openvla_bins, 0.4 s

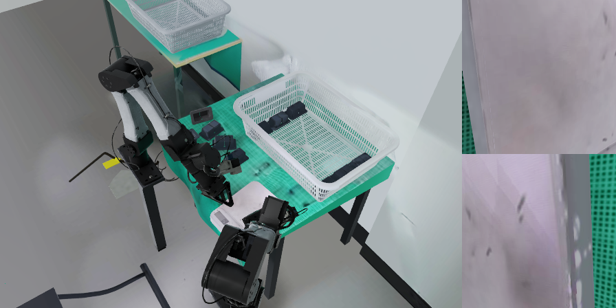R 75 212 1273, -11 2 99, 44 89 3, 47. L -15 148 1320, 58 74 34, 47 4 -88, 47. Camera 1124, 0 -67 -74

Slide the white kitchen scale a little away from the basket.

128 128 128 128 129 128 130 127 128 128 128 127 129 130
